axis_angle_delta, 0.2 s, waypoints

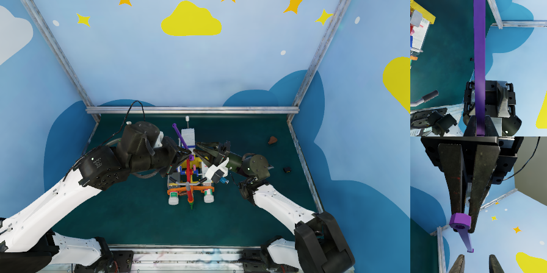R 268 -45 355, 26 92 31, 31 -38 87, 24. L 239 -9 366, 48 -68 -55, 35 -43 83, 8. Camera -99 -61 871, 63 -1 -78, -1 -100 0

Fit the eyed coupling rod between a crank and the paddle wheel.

right position: 0.0 0.0 -0.2; rotation: -0.08 0.94 -0.34 0.5; gripper: 2.4
left position: -0.5 -0.6 1.2; rotation: -0.92 -0.19 -0.35 4.3; gripper: 0.0
